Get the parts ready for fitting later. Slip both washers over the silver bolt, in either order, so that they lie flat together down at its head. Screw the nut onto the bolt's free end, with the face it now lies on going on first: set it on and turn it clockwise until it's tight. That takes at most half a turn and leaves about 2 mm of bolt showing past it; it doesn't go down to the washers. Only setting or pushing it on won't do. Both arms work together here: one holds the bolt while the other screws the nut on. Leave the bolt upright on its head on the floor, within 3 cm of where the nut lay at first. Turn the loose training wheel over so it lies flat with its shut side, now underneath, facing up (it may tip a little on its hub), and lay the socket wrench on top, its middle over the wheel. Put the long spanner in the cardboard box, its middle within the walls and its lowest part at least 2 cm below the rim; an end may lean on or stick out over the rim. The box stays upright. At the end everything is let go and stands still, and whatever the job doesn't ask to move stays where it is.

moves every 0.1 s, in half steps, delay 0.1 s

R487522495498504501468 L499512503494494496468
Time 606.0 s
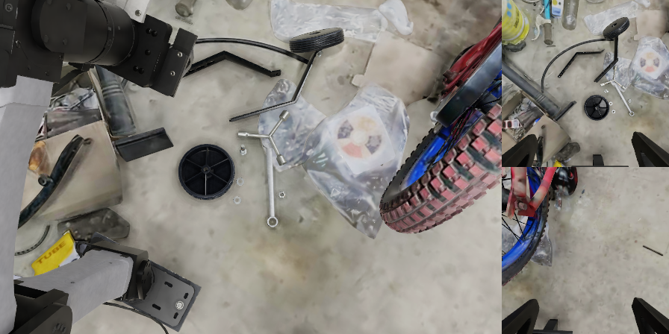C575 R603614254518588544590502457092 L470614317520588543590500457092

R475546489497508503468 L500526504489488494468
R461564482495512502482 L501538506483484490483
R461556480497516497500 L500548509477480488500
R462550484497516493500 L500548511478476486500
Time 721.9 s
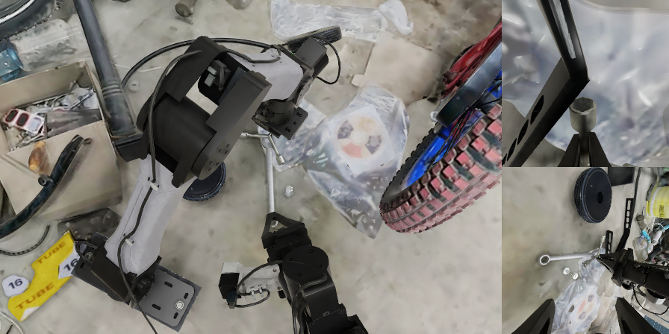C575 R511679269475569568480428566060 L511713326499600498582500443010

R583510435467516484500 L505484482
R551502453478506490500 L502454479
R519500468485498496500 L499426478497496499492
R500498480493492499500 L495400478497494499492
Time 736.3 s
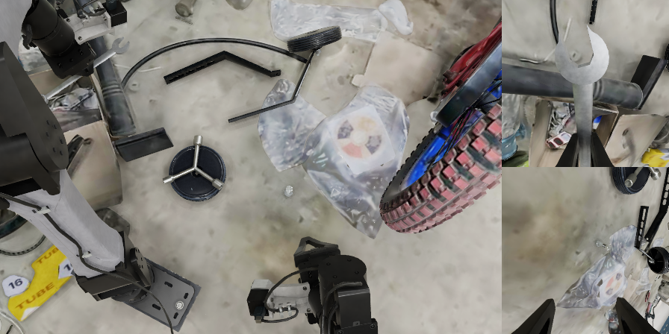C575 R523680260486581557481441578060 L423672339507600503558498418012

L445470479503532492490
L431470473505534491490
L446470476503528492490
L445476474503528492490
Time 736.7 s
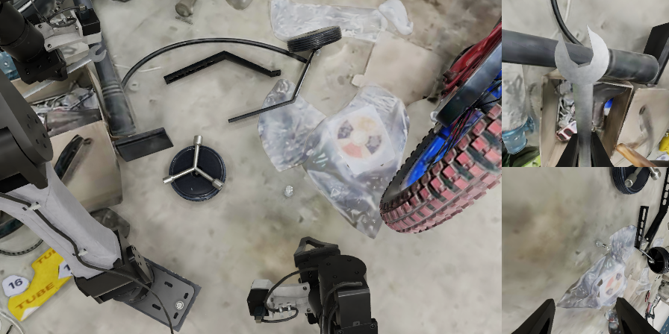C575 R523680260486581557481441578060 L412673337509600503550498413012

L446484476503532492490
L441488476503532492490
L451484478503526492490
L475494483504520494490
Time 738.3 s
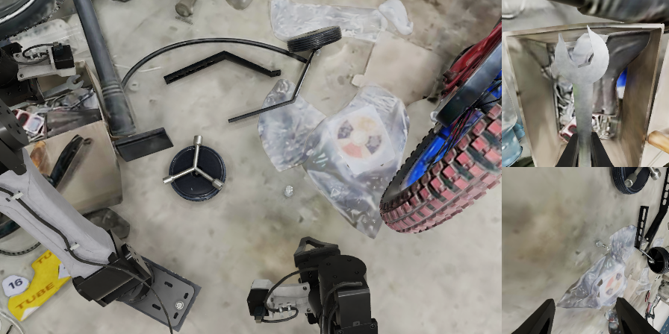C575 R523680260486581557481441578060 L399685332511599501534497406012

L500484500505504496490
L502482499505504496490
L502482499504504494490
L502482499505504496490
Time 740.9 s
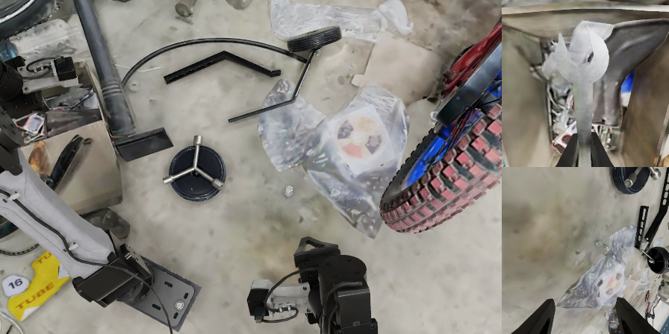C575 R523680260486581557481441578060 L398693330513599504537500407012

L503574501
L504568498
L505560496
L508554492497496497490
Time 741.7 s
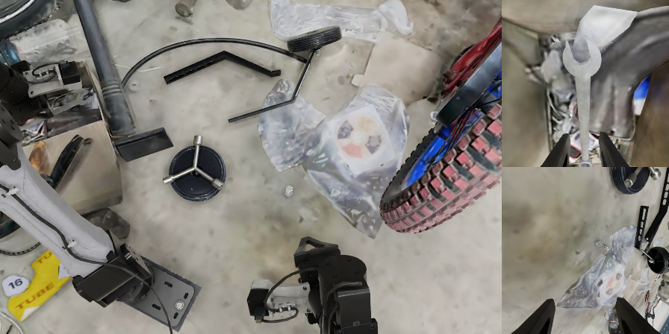C575 R523680260486581557481441578060 L397698332511599506538501407030

L509520491496498495500
L508482492
L502426499
L502384499
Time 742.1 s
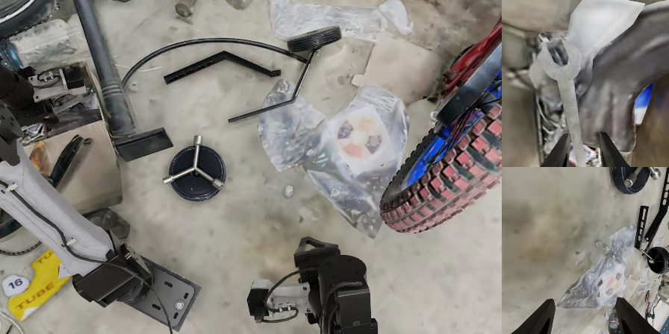C575 R523680260486581557481441578060 L398702330513599504539499408030

L501342502
L501320502
L508362492
L515416480
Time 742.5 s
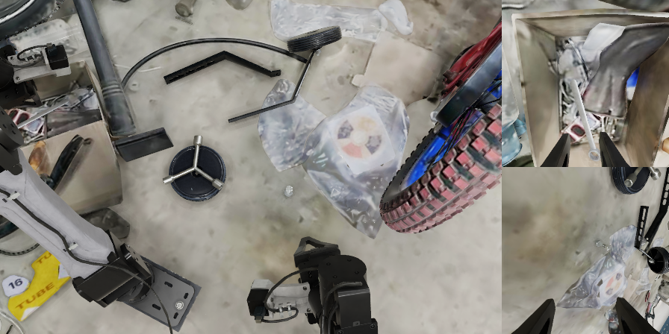C575 R523680260486581557481441578060 L396685334511599507539502408030

L519460474491500495500
L514472478494500496500
L510472487
L509472490
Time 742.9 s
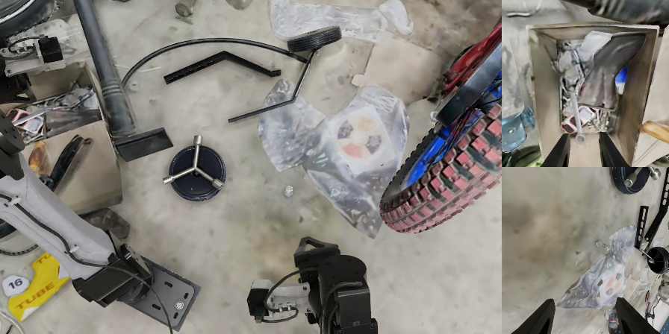C575 R523680260486581557481441578060 L397680332513599505539499408030

L505472491
L501474497
L498480501
L497488503
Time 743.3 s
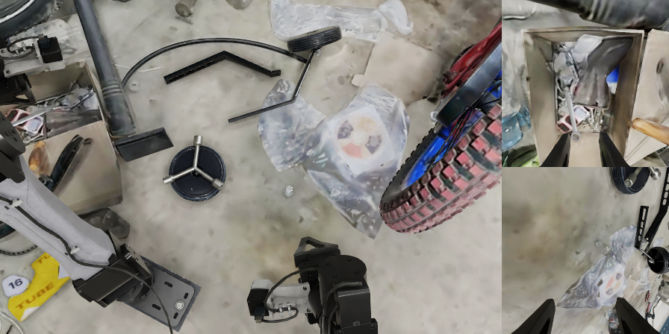C575 R524680260486581557481441578060 L398678330514599503539498408030

L497496503
hold
hold
hold
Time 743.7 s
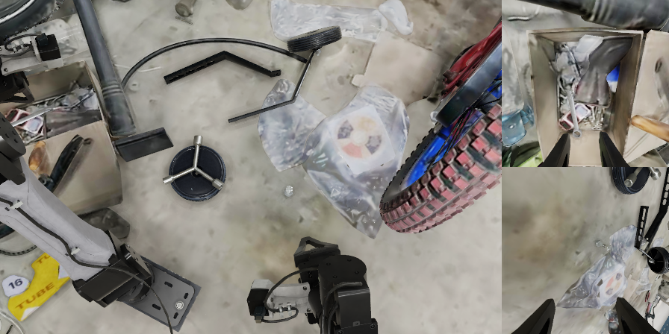C575 R523680260486581557481441578060 L398676331513599504539499408030

hold
hold
hold
hold
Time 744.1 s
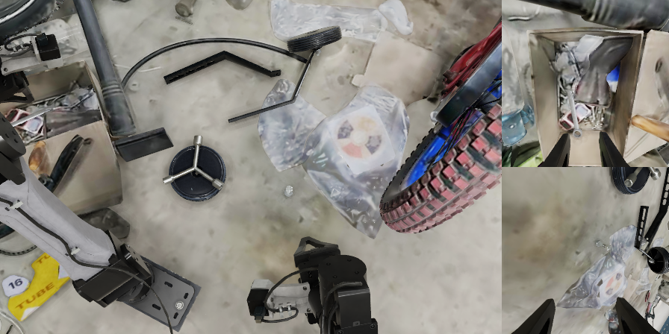C575 R523680260486581557481441578060 L398676331513599504539499408030

hold
hold
hold
hold
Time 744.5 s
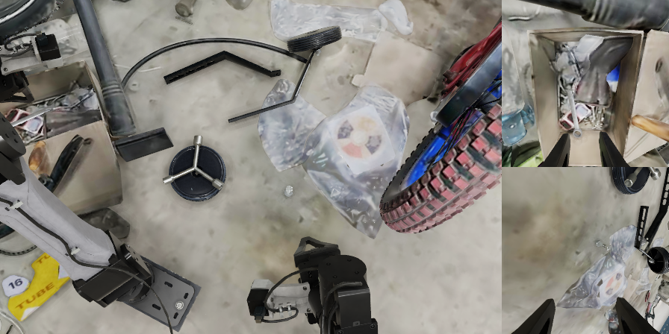C575 R524680260486581557481441578060 L398676331513599504539499408030

hold
hold
hold
hold
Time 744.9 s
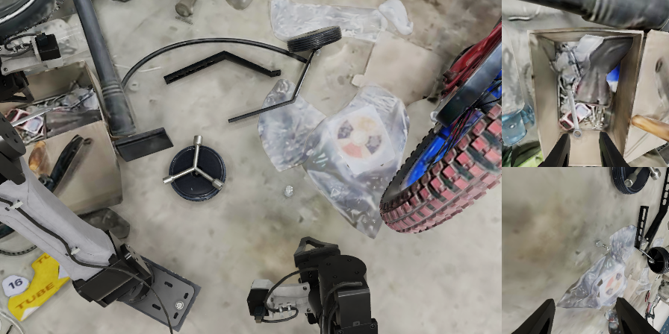C575 R524680260486581557481441578060 L398676331513599504539499408030

done
